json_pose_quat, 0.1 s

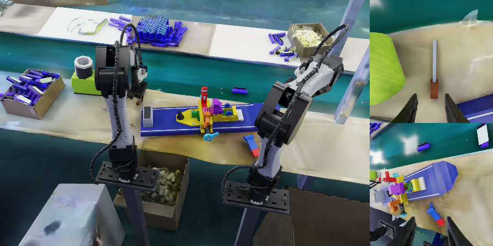R 281 -269 189, 41 43 -81, -1 -88 -48, 46. L 346 288 33, 21 0 -98, -14 -99 -3, 41. Camera -579 -89 970, 66 12 -74, 19 -98 0
{"right": {"position": [0.281, -0.269, 0.189], "rotation": [0.238, -0.948, 0.057, -0.201], "gripper": 0.046}, "left": {"position": [0.346, 0.288, 0.033], "rotation": [0.006, -0.992, 0.072, -0.104], "gripper": 0.041}}

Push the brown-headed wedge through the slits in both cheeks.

{"right": {"position": [0.281, -0.268, 0.189]}, "left": {"position": [0.348, 0.284, 0.019], "rotation": [-0.002, -0.993, 0.072, -0.095]}}
